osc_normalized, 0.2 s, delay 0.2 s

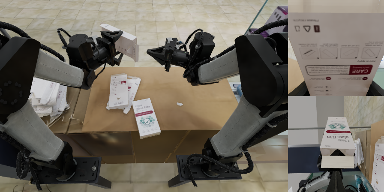R 370 -45 204, 34 94 -1, -4 1 -100, 0. L 434 71 199, 78 -62 -2, 3 1 100, 81. Camera -85 -5 555, 58 -3 -82, -2 -100 2

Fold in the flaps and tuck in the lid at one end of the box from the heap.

[-0.021, -0.013, 0.004, 0.000, 0.000, 0.000, 1.00, -0.009, -0.017, 0.001, -0.007, -0.002, -0.050, -0.67]
